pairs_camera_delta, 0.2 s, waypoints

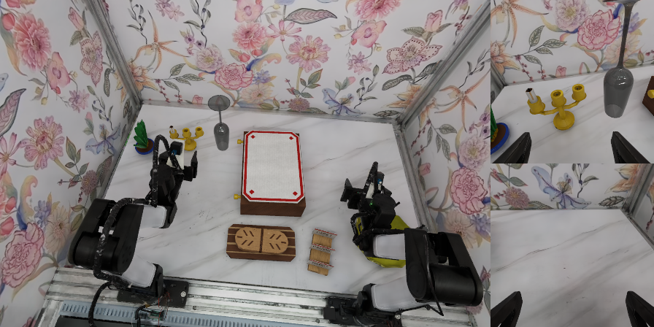R 390 70 920, 15 -62 77, 99 13 -9, 94. L -204 -37 914, 13 -74 66, 98 20 3, 73. Camera 899, 2 -54 -84

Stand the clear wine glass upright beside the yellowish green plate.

L: position x=+31 y=-28 z=+3 rotation rx=-1.3 ry=+4.9 rz=+3.1 grip=-6
